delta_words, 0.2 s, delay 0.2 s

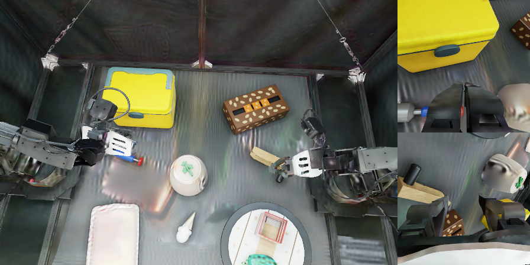R 221 724 187, -61 78 16, -79 -58 -20, 47. L -199 715 284, 36 75 56, 92 -19 -34, 0. Camera 871, 0 93 37, 100 0 0

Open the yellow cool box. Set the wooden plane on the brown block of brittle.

R right 10 down 25 away 1 tipnear 3 cw 13 tipright 13 close 7 L right 1 down 20 away 16 tipaway 15 ccw 12 tipleft 4
